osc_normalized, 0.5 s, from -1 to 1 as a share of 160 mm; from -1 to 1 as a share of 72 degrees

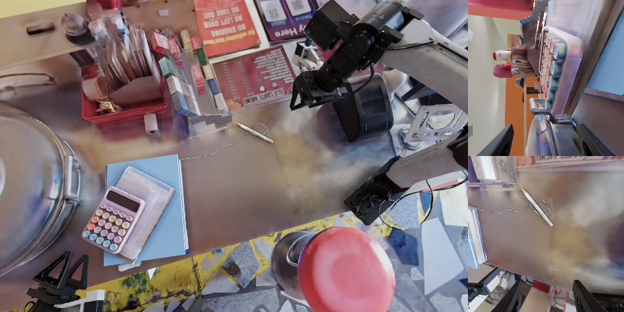R 296 -317 346, 11 32 -94, -32 -88 -34, 55. L 351 346 252, 57 -80 -18, -16 10 -98, 68. Camera 154 4 910, 24 -18 -95, -62 -79 -1

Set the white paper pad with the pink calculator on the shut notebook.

[0.000, 0.000, 0.000, 0.000, 0.000, 0.000, -0.16, -0.004, 0.011, 0.111, 0.008, 0.040, 0.029, -0.44]
